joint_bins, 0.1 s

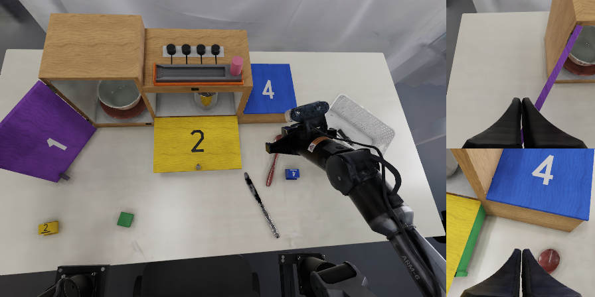R joints 12 79 -49 4 27 -4, 351 -224 186, 60 14 -79, 21 -98 -1, 0. L joints 30 69 -68 -23 57 38, 317 394 311, 68 4 -74, 0 -100 -6, 0. Camera 150 -6 707, 29 -10 -95, -5 -99 9

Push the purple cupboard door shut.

129 123 130 126 131 131 1 128 133 133 124 123 132 0
